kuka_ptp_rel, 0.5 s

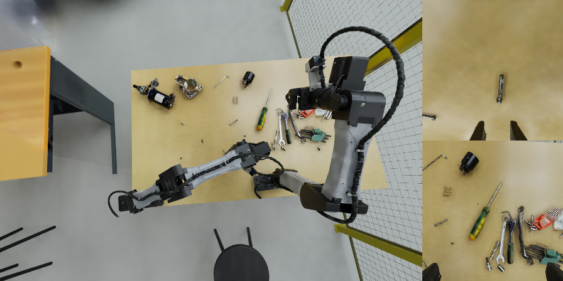R joints -12 78 99 -83 -6 -11, 282 -356 323, 48 0 -87, 0 -100 0, 93. L joints -76 138 122 -77 -14 64, 149 -119 66, 22 11 -97, -63 78 -6, 24. Camera 62 -18 915, 18 -3 -98, -14 -99 0

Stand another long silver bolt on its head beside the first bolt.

L: PTP_REL {A1 0.06, A2 0.04, A3 0.19, A4 -0.11, A5 -0.15, A6 0.12}
L: GRIP(23.6)
